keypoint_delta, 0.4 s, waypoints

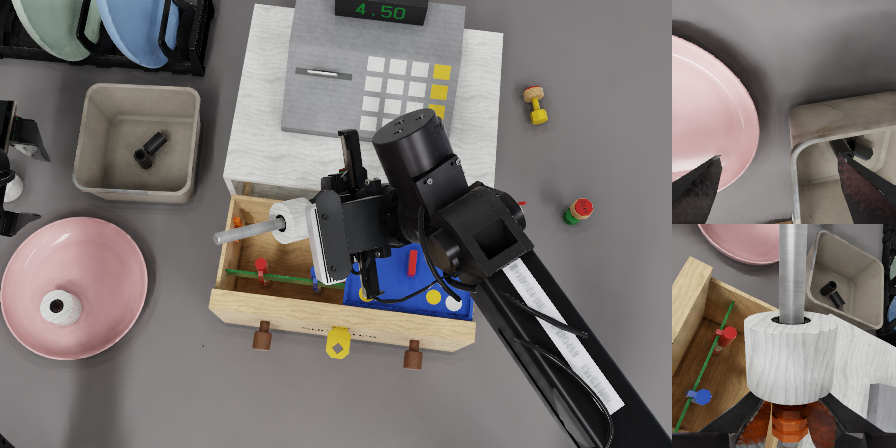R -14 677 204, -66 72 20, -16 -39 91, 20. L -363 780 270, 20 97 12, 12 -15 98, 67. Camera 907, 2 96 28, 100 -2 0

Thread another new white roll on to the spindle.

R500500500497492518503508482 L482528523451513494443500485
